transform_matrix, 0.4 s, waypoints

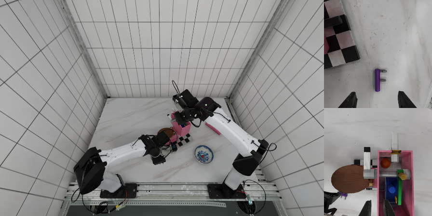R 308 -36 288, 44 25 -86, 47 -88 -1, 18. L 164 65 82, 7 -27 -96, -97 -23 -1, 53. Camera -119 57 882, 64 1 -76, 0 -100 0
right matrix: 0.767 0.468 0.439 0.308 0.399 -0.883 0.245 -0.036 0.502 -0.013 -0.865 0.288; gripper: 0.018
left matrix: 0.215 -0.974 0.075 0.164 -0.935 -0.227 -0.271 0.065 0.281 -0.012 -0.960 0.082; gripper: 0.053

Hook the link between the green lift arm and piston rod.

right matrix: 0.767 0.468 0.439 0.308 0.399 -0.883 0.246 -0.036 0.503 -0.014 -0.864 0.288; gripper: 0.019
left matrix: 0.220 -0.974 0.061 0.159 -0.942 -0.228 -0.246 0.067 0.253 -0.004 -0.967 0.070; gripper: 0.054
